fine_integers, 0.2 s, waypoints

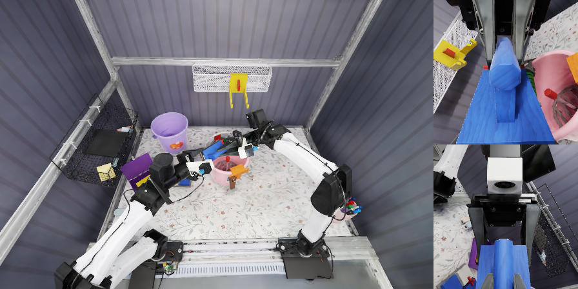R 267 41 351, -36 92 -13, 51 31 80, 16. L 266 109 324, 70 -70 -17, -52 -33 -79, 56. Camera -141 71 878, 64 -2 -76, -2 -100 1
26654,4130,35066,-2535,-19660,-15225,1577,26604,10891,32400,-15300,17654,-19583,5558

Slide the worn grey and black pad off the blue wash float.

26812,4107,34990,-2508,-19612,-15210,0,26418,11495,32400,-15220,17622,-19678,1501
